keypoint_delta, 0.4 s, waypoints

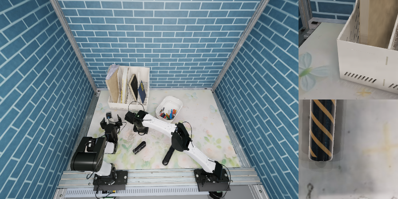R -44 855 404, 4 98 18, 98 0 -18, 51. L -265 769 462, -29 18 94, 96 3 29, 91. Camera 895, 1 77 64, 100 -1 0

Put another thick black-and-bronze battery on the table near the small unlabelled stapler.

R497528499489503494515500494 L500500500
